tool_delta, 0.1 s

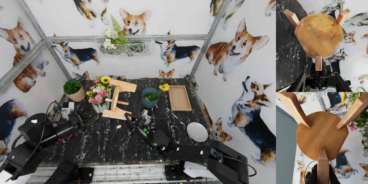R -59 520 276, -72 -27 64, -35 94 1, 16. L -204 464 247, 71 24 66, 34 -94 -2, 50. Camera 794, 0 77 64, 100 0 0

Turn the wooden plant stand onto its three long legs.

R500504500498500500484 L492498523502498501499
